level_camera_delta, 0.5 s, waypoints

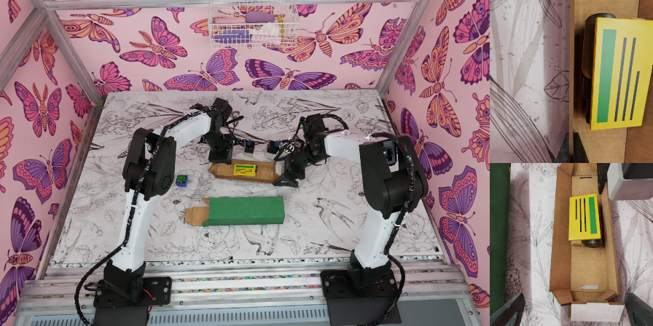R 102 821 503, -67 74 5, 10 3 99, 90. L -56 860 565, 29 96 -2, -11 2 -99, 2. Camera 877, 0 84 54, 100 0 0

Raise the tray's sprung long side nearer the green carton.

R476521510503502503501 L500500500500500500498
